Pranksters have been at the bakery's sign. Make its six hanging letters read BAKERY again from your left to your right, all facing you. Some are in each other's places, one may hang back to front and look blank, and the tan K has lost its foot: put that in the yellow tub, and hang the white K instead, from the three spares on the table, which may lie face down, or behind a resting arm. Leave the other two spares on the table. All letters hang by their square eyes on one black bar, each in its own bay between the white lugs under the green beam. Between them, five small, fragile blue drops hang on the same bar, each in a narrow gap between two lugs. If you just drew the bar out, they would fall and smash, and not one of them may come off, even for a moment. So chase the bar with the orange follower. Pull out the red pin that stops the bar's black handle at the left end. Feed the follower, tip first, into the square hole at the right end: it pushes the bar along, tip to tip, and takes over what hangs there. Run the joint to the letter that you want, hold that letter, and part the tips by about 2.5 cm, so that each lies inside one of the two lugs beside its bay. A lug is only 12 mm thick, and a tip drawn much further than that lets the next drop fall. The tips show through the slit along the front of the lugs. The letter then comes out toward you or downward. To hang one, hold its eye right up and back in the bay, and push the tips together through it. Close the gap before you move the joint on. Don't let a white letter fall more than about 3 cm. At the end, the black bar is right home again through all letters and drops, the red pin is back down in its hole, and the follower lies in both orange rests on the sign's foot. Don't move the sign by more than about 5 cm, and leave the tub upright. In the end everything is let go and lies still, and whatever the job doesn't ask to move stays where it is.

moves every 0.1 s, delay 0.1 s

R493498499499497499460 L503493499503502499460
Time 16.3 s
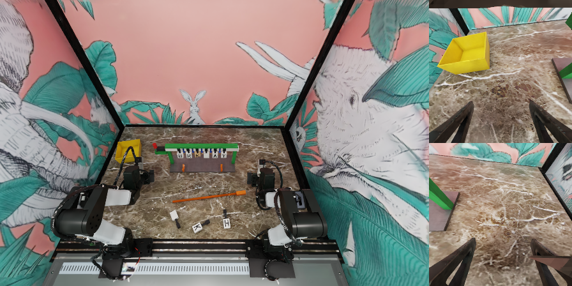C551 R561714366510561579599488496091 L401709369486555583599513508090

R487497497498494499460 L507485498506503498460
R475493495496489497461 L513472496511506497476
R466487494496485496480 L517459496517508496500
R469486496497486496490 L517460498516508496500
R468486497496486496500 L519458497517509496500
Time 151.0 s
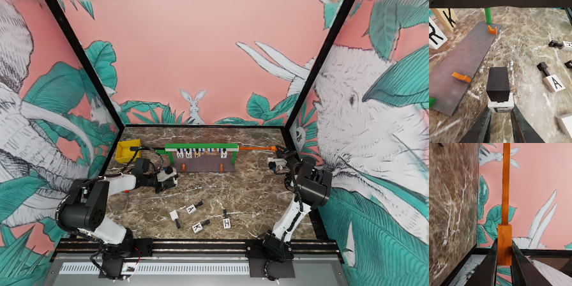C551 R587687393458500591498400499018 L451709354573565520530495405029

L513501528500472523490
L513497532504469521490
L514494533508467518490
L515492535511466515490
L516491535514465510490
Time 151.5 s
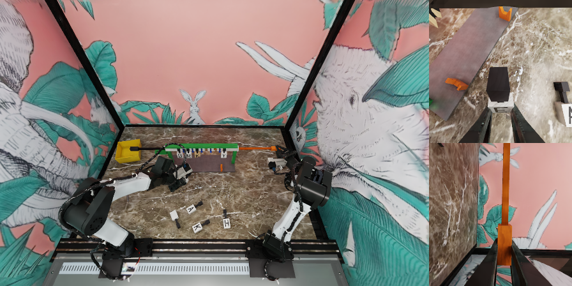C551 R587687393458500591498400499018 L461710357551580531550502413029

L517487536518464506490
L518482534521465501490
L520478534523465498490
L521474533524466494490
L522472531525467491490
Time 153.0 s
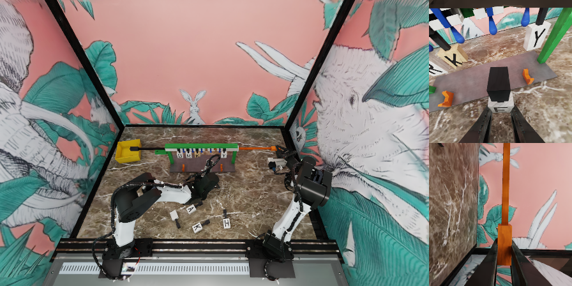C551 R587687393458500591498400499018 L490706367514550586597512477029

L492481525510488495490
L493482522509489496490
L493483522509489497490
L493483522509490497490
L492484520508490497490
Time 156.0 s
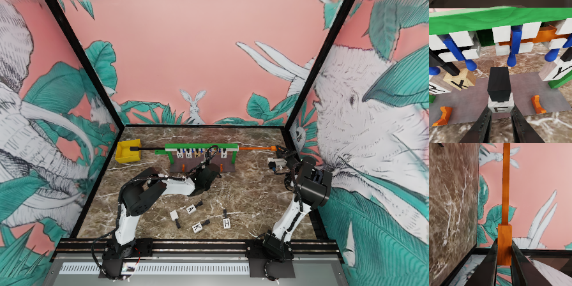C551 R587687393458500591498400499018 L489702378506543590599507490029

L495494504503496500490
L497497502
L499497502
L500498502
L500498501
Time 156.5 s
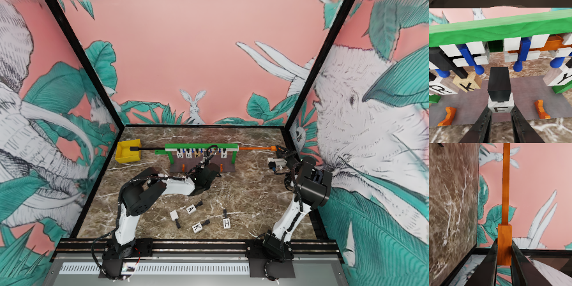C551 R587687393458500591498400499018 L488701379503541591599508493029

L500498501
L500498504
L499499507
L499499508501498499490
L500498509
L502497509
L502496508501499499490
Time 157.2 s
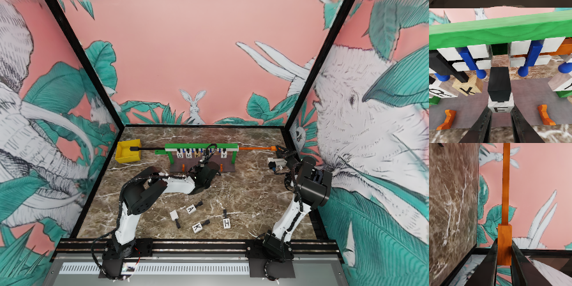C551 R587687393458500591498400499018 L487701382501540592600507495029

L501496509
L501497509501499499490
L501498508
L501497508501499499490
L501496509501499499490
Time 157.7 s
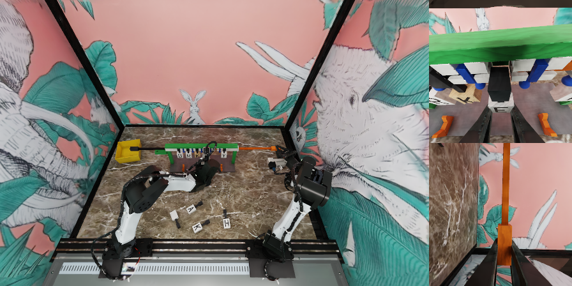C551 R587687393458500591498400499018 L487700384501539592600506497029

L501495508
L502494507502499498490
L502493506
L501494504
L501496503
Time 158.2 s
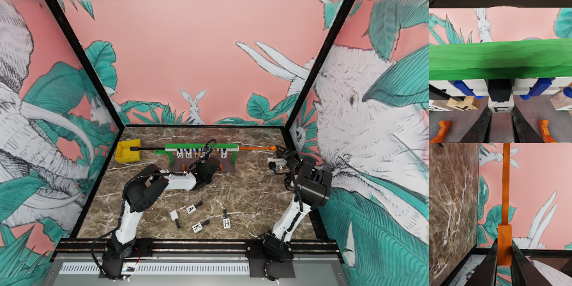C551 R587687393458500591498400499018 L488699387500538593600504498029

L501497502
L501497501
L501497501
L501497501
L501497501
L501497501
L501497501
L501498501
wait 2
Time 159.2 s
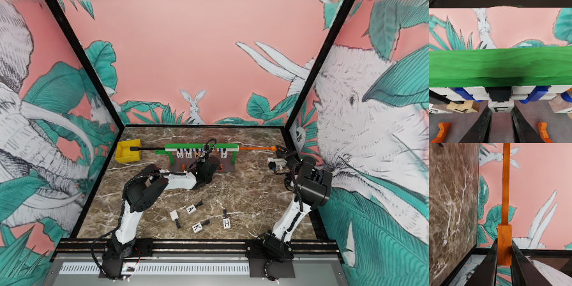C551 R587687393458500591498400499018 L488698387500537593600503498029

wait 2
R493500500
R487500500
R487500500
R485500500
R482500500
R480500500
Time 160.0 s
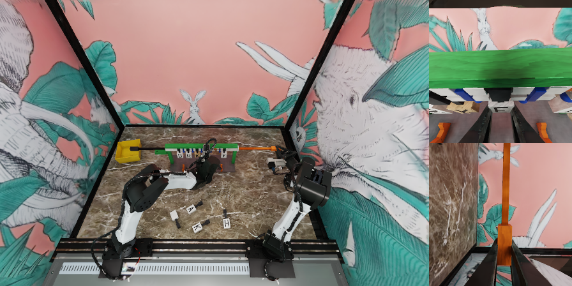C551 R587687392460500592498400499018 L488698387500537593600503498029

R478500500
R480500500
R480500499499497500500
R479500499499497500500
R479500499499496500500
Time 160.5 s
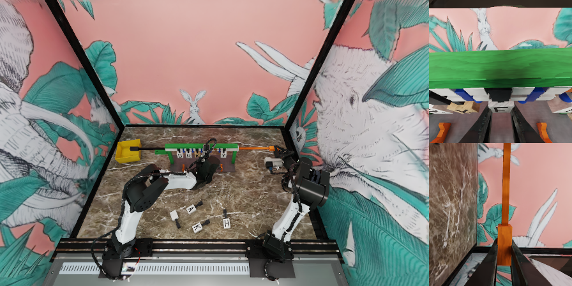C551 R585687393462500593498400499018 L488698387500537593600504498029

R479500499500495500500
R481500499500495500500
R481500499500495500500
R481500499499495500500
R482500499499495500500
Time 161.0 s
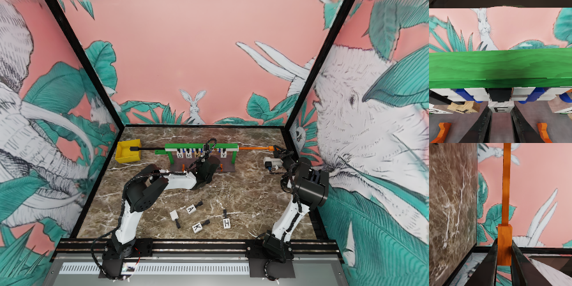C551 R584687393463500593498400499018 L488698387500537593600504499029

R482500499499495500500
R482500499499495500500
R482500499499495500500
R482500499499495500500
R483500499499495500500
R487501498500496500500
R495501498
R498501498
R499500498
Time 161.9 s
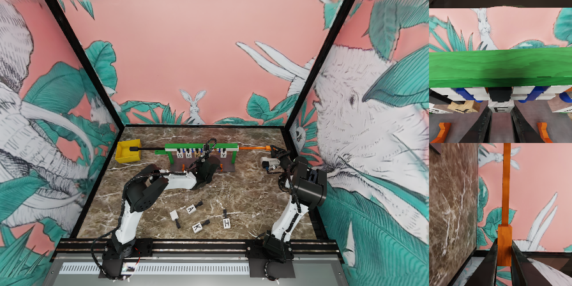C551 R580687393460500592498400499018 L488698387500537593600504499029

R499500498
R499501498
R499501498
R499501498
R499501498
R499500498
R499500498
R499501498
R499501498
R499501498
R499500498
R499501498 L500500500500500500514
R499500498 L500500500500500500513
R499500498 L499500500500500500512
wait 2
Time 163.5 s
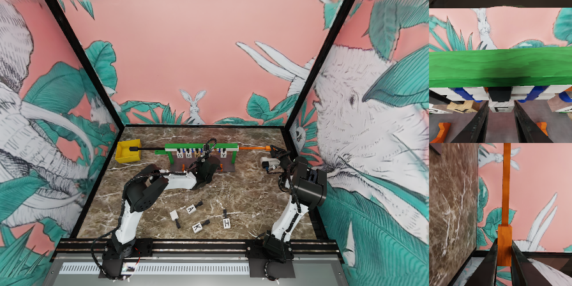C551 R580687393460500592498400499018 L488698387500537593600504498040

hold
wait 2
L500500491499501501500
L500500482499503501500
L499501467499506503500
R502501500 L497498456500508503500
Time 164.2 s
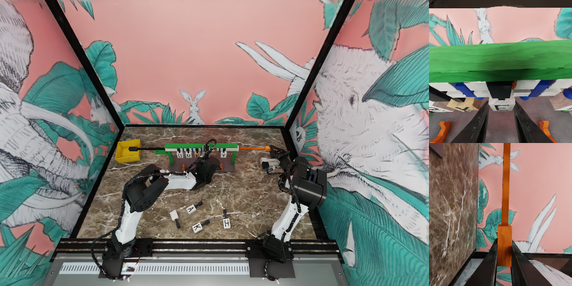C551 R579687393459500591498400499018 L487700386500539592600506498041

R502500500 L502487465502507500500
R497500500499499500500 L499482474508507497500
R491500500499498500500 L492484480512506496500
R484500500499497500500 L484490478514506498500
R477501499499495501500 L484486480517506497500
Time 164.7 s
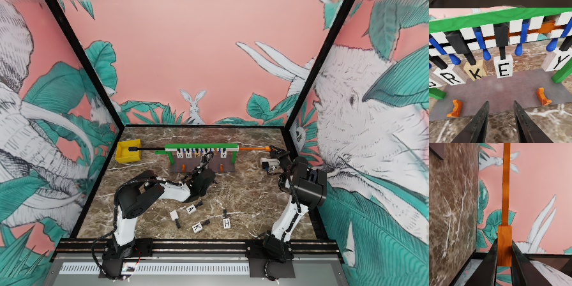C551 R578687392458500591498400499018 L483704373507537593599511488041

R473501499499494500500 L486477485519506495500
R474501500499494500500 L487472486520505494500
R480501500499495500500 L491471501518501493500
R485501500499497500500 L495475512515498492500
R490501500 L498482516511497493500
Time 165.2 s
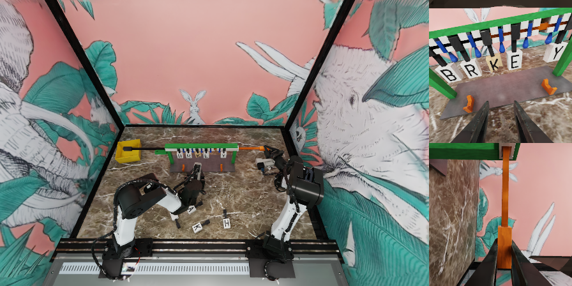C551 R570687393451499587498400498018 L477701368513520597598513484041

R494501500 L497489517507496495500
R496501500 L499490514506497496500
R496501500 L500492512504497496500
R496501500 L500495510503497497500
R497501500 L499496509502497498500
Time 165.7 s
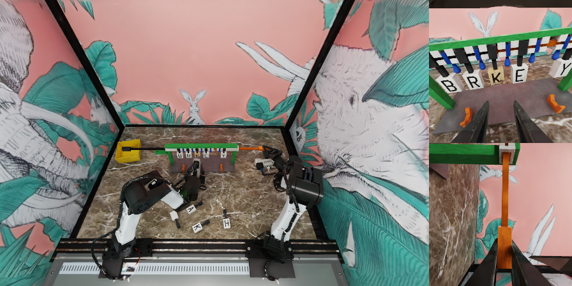C551 R569687393451499587498400498018 L476700374510514599599510489041

L499497507502498498500
L498498506502498498500
L498498507502498498500
L499498506
L500497504
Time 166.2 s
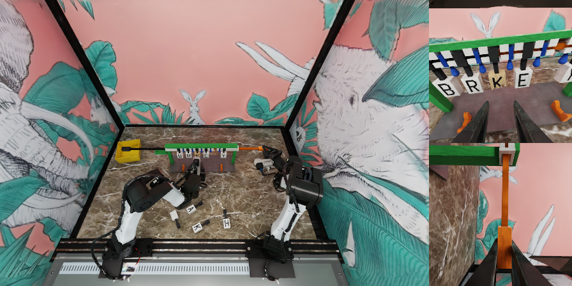C551 R569687392451500587498400499018 L476700377508512599599509491041

L500497501
L500498500
L500497500
L500497500
L500498500
L500498500
L500498500
L500498500
L500498500
hold
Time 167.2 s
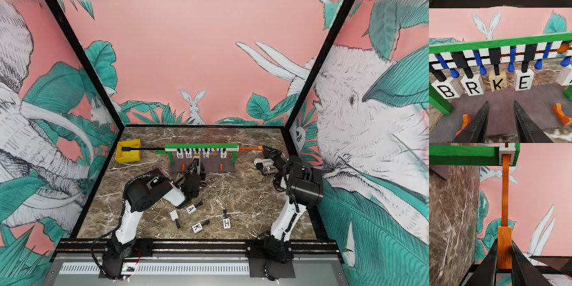C551 R569687392451500587498400499018 L476699377508512599599508491041

hold
hold
hold
hold
hold
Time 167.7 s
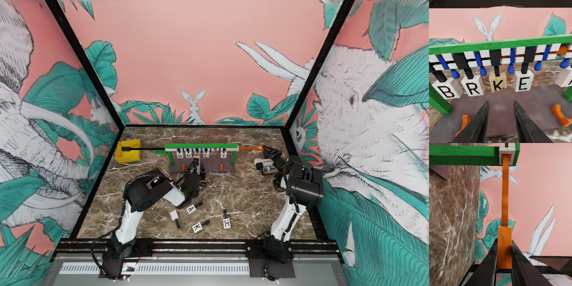C551 R569687392451500587498400499018 L476699377508511599599507491041

R501500502 L500500505500498500500
R503499503 L499500511500497499500
R503499504 L499500516501496499500
R504499504 L497502517501496499500
R504499504 L497504512
R504499504 L498503509
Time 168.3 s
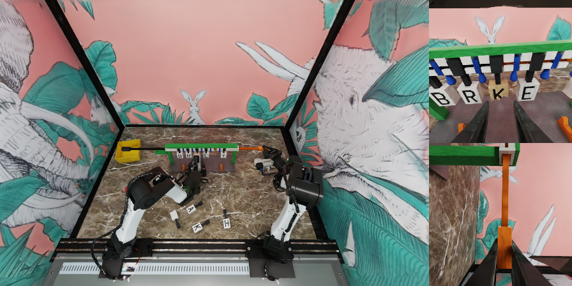C551 R569687392451500587498400499018 L476699382504509600600506496041

R504499504 L499500509500498500500
R504499504 L500500510
R504499503 L499501510500498500500
R504499503 L498503508
R504499502 L498504508499498500500
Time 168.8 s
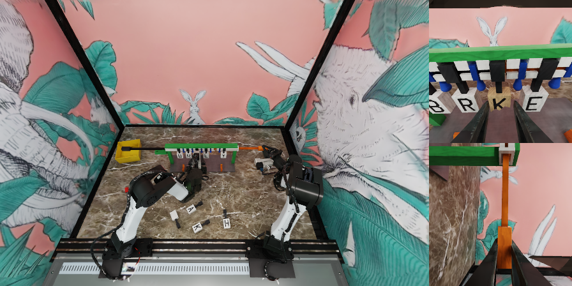C551 R569687393450501586498400500018 L476699386502507600600504498041

R504499502 L499504506
R504499502 L499504504
R504499502 L499504501
R504499502 L499504500
R504499502 L499504500
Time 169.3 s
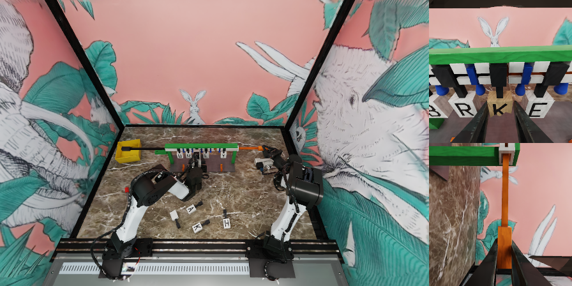C551 R569687393450501586498400500018 L476698387500507600600503499041

R504499502 L499504501
R504499502 L499504501
R504499502 L499503500
R504499502 L500503500
R504499502 L500502500
R503499502 L500502501
R503499502 L500502500
R503499501
R503499501
R503499502
R503499502 L500502500
R503499502
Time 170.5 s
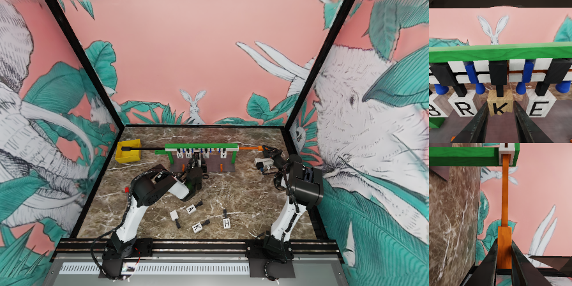C551 R569687393449501586498400500018 L476699387500508600600504499041

R503499502
R503499501
R503499501
R502499501
R502499501
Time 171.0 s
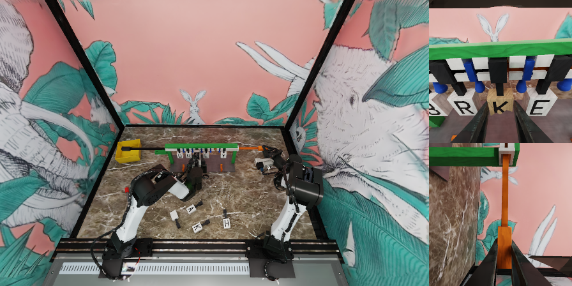C551 R569687393449501586498400500018 L476700387500509600600505499041

R502499501
R502499501
R501499501
R502499501 L499499501
R502499501 L499500501
R502499501 L499500501500500500495
L499500501500500500495
L500500500500500500494
L500500500500500500494
L500500500500500500494
L500500500500500500494
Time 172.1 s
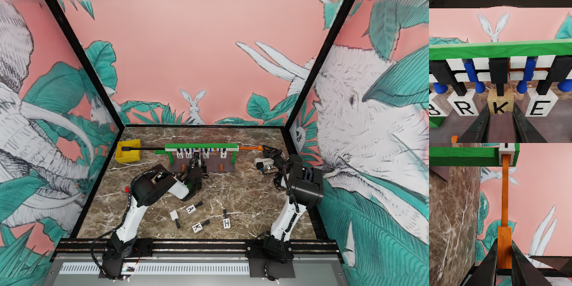C551 R569687393449501586498400500018 L476700387500509600600504500032

L500500500500500500494
L500500500500500500494
L500500500500500500495
L500500500500500500495
L500500500500500500507
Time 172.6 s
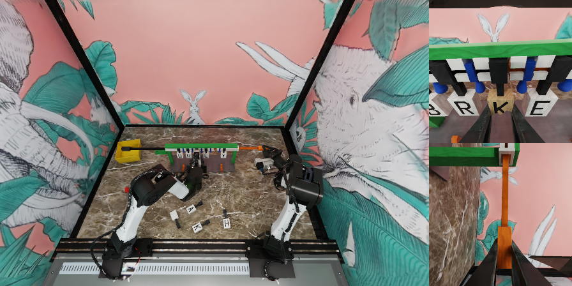C551 R569687393449501586498400500018 L476700387500509600600504500029

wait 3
R505499500 L499499500
R508499499
R507499499 L500498500
R510499498 L500499500
R512499498 L500498500
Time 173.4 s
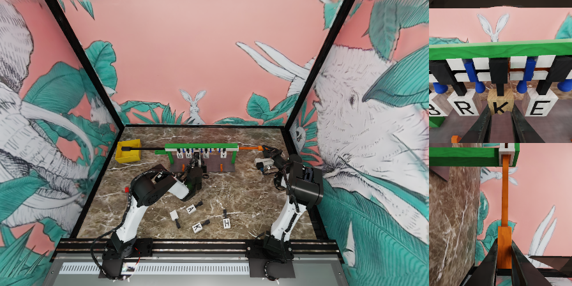C551 R569687393449500586498400500018 L476700387500509600600504500029

R515499497 L499498500
R512500497 L500498500
R510500497 L500498500
R507500497 L499498501
R504500497 L499498501
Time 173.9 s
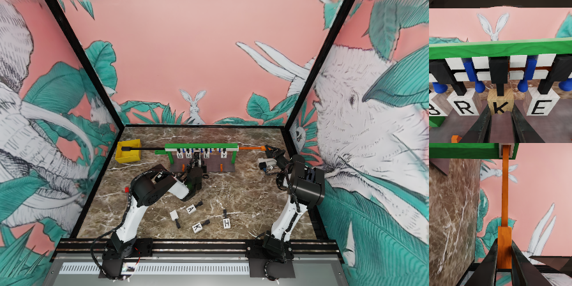C551 R573687393450500586498400499018 L476700387500509600600505500029

R503500497 L499498500
R502500497 L500498500
R502500497 L500498500
R502500497 L500498500
R502500497 L500498500
R501500498 L500498500
R500500498 L500498500
L500498500
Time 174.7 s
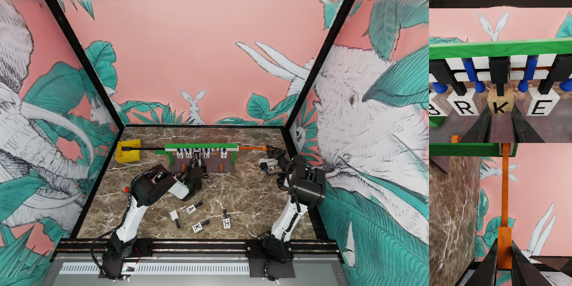C551 R574687393450500587498400499018 L476700387500509600600505500029

R499500498 L500498500
R499500498 L500498500
R499500498 L500498500
R498500498 L500498500
R498500498 L500498500
R498500499 L500498500
R498500499 L500498500
R498500499 L500498500
R498500499
R498500499
R498500499
R498500499 L500498500
R499500499
R498500499
R499500499
L500500494499501501500
R499500500 L500502487498502502500
L500504474497505503500
L499506464496506505500
L495496461496506504500
L493485462497506503500
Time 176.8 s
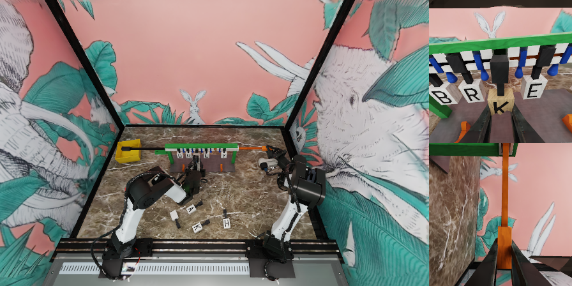C551 R574687393450500587498400499018 L475700380505512599600508494029

L488472473498504501500
L485468483497502500500
L483470490496501501500
L488487492495501503500
L483494494493500504500
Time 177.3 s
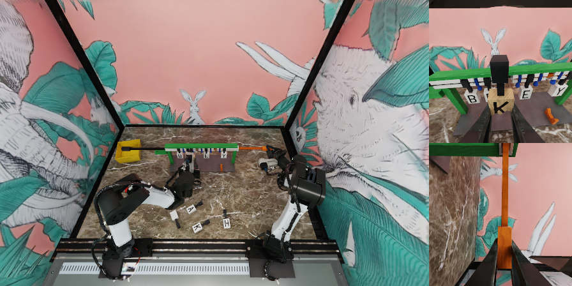C551 R574687393450500587498400499018 L470682372508510599600503492029

L478498495491500505500
L472491494491499505500
L478492495493500503500
L477497497491499504500
L474503499489499505500
